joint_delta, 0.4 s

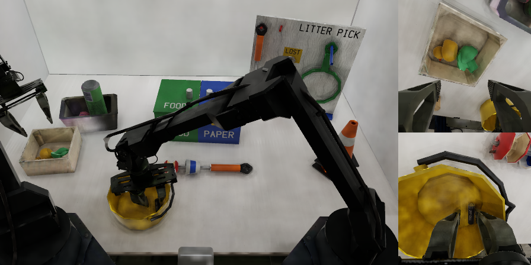R joints 66 39 0 -6 57 60, 178 117 25, 2 -12 -99, 20 -97 12, 27. L joints 29 22 9 -12 75 2, 342 437 136, -13 -29 -95, 53 -83 18, 65. Camera -257 -6 697, 72 1 -70, 1 -100 0

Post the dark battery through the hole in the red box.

R493504506498501499494 L500500500500500500501
